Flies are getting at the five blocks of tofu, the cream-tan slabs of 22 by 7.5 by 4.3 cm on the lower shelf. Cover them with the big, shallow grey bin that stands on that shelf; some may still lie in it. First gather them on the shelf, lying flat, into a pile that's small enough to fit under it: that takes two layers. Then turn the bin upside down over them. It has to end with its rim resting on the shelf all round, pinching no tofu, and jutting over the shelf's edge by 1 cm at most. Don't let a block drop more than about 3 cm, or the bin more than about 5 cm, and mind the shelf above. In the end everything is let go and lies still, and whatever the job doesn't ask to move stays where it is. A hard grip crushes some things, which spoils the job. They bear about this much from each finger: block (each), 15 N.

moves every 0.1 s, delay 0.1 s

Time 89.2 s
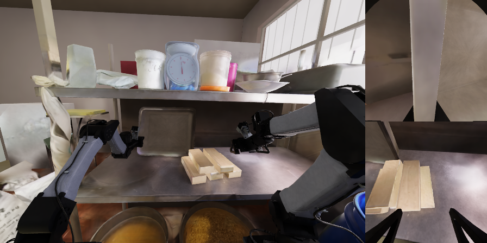C511 R578563400487563577599501516092 L427572475529493596596500471005

R513494473500491501500 L500492499504500500495
R509493473500489502500 L501492499504500500495
R511490473500489502500 L501492499504500500495
R517485472502490502500 L501492499504500500495
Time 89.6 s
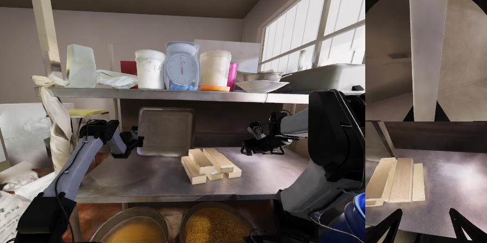C511 R589563393488563577599502514092 L427572475528493596596500471005

R510481478503490501500 L501492499504500501495
R503479482504489501500 L501491499504500501495
R499481484504489502500 L501492499504500500495
R499483485503490503500 L501492499504500500495
